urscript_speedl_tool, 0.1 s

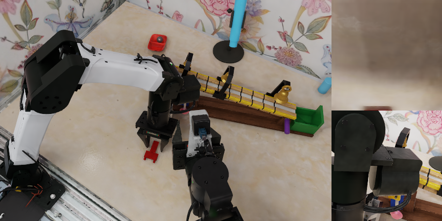R 53 522 304, -10 13 99, 99 -1 11, 52. L -36 697 342, -11 94 -32, 95 0 -31, 42. Camera 714, -1 83 55, 100 1 0

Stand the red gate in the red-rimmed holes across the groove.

speedl(in_tool([0.000, 0.000, 0.000, 0.00, 0.00, 0.00]), a=5) # right
rq_move(110) # right
speedl(in_tool([-0.007, 0.013, 0.001, -0.04, -0.05, 0.04]), a=5) # left
rq_move(154) # left
